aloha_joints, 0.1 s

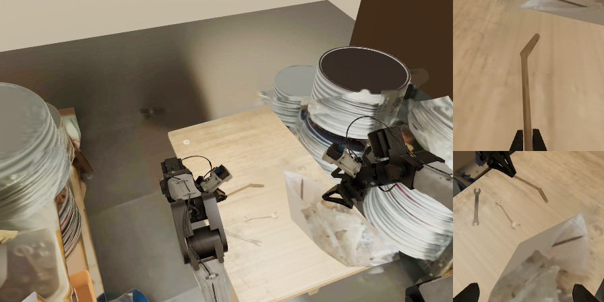R joints -2 75 59 -38 -29 -35, 335 -161 179, 52 47 -71, 67 -74 1, 84. L joints -1 146 114 -44 54 76, 516 79 20, 12 -81 -57, -99 -11 -5, 11. Camera -154 320 933, 66 -25 -71, -35 -94 1
[-0.025, 2.546, 1.994, -0.775, 0.946, 1.325, 0.11, -0.042, 1.311, 1.023, -0.664, -0.514, -0.614, 0.91]

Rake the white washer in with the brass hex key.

[-0.015, 2.399, 1.873, -0.587, 0.915, 1.021, 0.00, -0.042, 1.311, 1.023, -0.664, -0.514, -0.614, 0.92]
